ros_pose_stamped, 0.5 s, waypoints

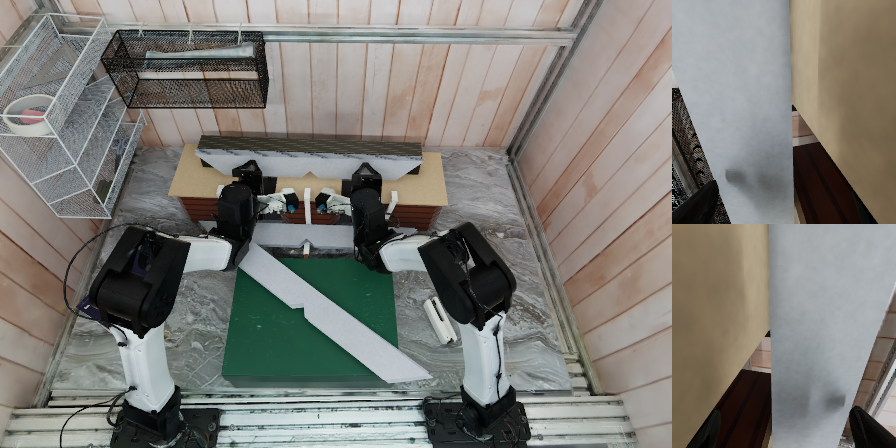R 515 -106 142, 98 -6 -18, 18 2 98, 90. L 525 164 140, 98 -6 -21, -21 5 -98, 89. Camera -123 -11 898, 56 -2 -83, -2 -100 1
right_pose: {position: {x: 0.5146, y: -0.1058, z: 0.1416}, orientation: {x: 0.550, y: 0.537, z: 0.432, w: 0.472}}
right_gripper: {position: 0.0901}
left_pose: {position: {x: 0.5255, y: 0.1639, z: 0.1400}, orientation: {x: -0.524, y: 0.576, z: -0.448, w: 0.439}}
left_gripper: {position: 0.0893}

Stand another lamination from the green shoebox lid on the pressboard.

right_pose: {position: {x: 0.4246, y: -0.1038, z: 0.1816}, orientation: {x: 0.646, y: 0.552, z: 0.339, w: 0.403}}
right_gripper: {position: 0.0803}
left_pose: {position: {x: 0.4755, y: 0.1650, z: 0.1800}, orientation: {x: -0.549, y: 0.656, z: -0.390, w: 0.340}}
left_gripper: {position: 0.0800}
